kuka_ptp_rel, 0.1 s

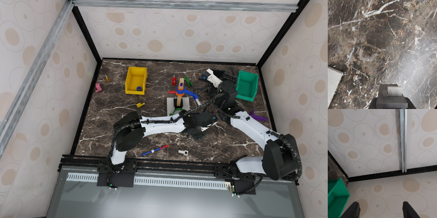R joints 28 78 48 27 43 -78, 412 -227 304, 96 -29 -4, -1 -19 98, 51. L joints -69 110 83 -38 -1 -7, 175 -118 101, 17 -38 -91, -88 -48 3, 28. Camera -156 48 978, 46 3 -89, 5 -100 0

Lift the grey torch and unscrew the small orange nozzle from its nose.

R: GRIP(51.2)
L: PTP_REL {A1 0.00, A2 -0.14, A3 -0.22, A4 0.30, A5 0.00, A6 0.05}
L: GRIP(0.0)
